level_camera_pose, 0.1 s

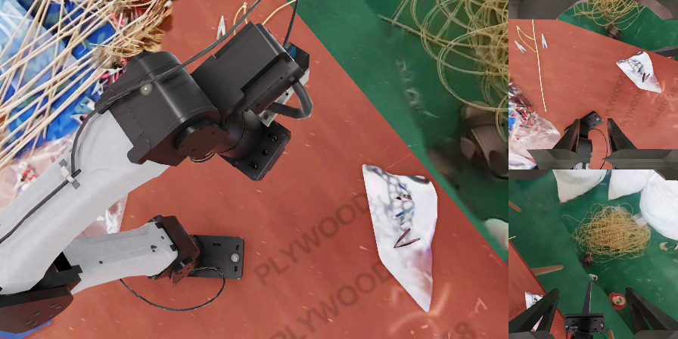R 366 518 257, 3 86 51, 100 0 -6, 92. L -136 615 151, 9 99 10, 78 -1 -62, 40. Camera 844, -23 96 18, 97 23 0
R591629314503586551600500494092 L466654288509599510578499438040

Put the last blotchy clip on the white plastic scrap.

L465653288510599512579500439040
